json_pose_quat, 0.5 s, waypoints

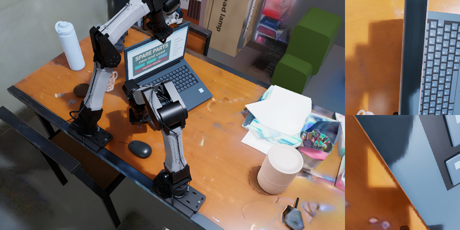R 164 70 30, 22 14 -97, 66 -75 4, 0. L 415 149 276, 31 8 -95, -25 -96 -16, 8. Camera -383 -480 1014, 51 37 -77, 59 -81 0
{"right": {"position": [0.164, 0.070, 0.030], "rotation": [0.026, -0.927, -0.351, -0.129], "gripper": 0.000}, "left": {"position": [0.415, 0.149, 0.276], "rotation": [0.060, -0.977, 0.136, -0.152], "gripper": 0.008}}

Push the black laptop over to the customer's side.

{"right": {"position": [0.194, 0.050, 0.028], "rotation": [0.017, -0.940, -0.303, -0.156]}, "left": {"position": [0.416, 0.171, 0.246], "rotation": [0.066, -0.989, 0.062, -0.120], "gripper": 0.000}}
